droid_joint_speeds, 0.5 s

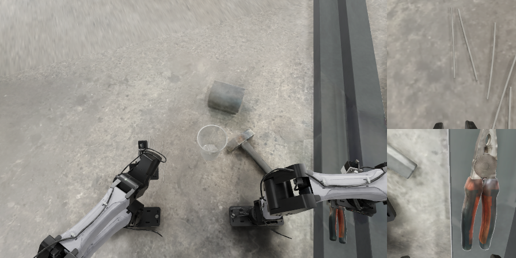R joints -88 78 76 -85 2 -72, 10 -456 193, -2 -5 -100, -26 -96 5, 64. L joints -33 37 17 -36 -22 -29, 193 188 64, 63 6 -78, 6 -100 -3, 19. Camera -123 17 952, 47 -1 -88, -1 -100 1

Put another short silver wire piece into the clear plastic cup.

[0.00, 0.00, 0.00, 0.00, 0.00, 0.00, 0.30, -0.01, 0.00, 0.00, 0.01, -0.02, -0.01, 0.79]
